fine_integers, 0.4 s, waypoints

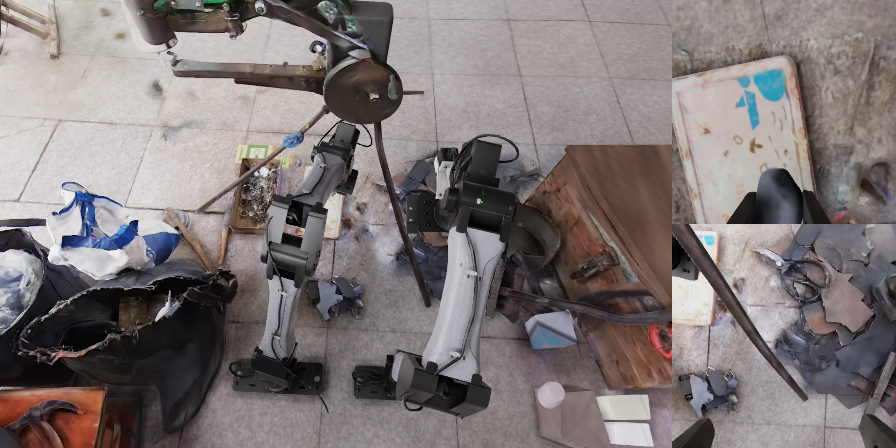R 277 -171 306, 44 3 -90, 5 -100 -1, 92. L 492 31 67, 34 2 -94, -21 -97 -9, 29. Camera -96 10 965, 46 1 -89, 5 -100 1
27688,-17076,30633,-30403,-692,-7125,9200,49219,3125,6718,-30189,3511,-5308,2917

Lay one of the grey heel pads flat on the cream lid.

27685,-17072,30635,-30401,-692,-7126,9200,52184,3880,3918,-29963,2988,-5394,0
